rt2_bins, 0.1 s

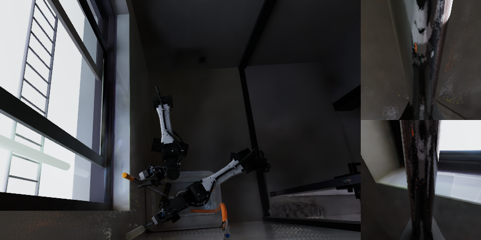R 258 -308 932, 59 -80 -13, -81 -59 -8, 16. L 393 -197 880, 65 -63 -43, -70 -71 -2, 16. Camera 333 -103 2117, -33 -6 -94, -19 98 0

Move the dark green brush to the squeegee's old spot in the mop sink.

0 128 128 125 128 128 128 255 128 128 127 128 129 129 255
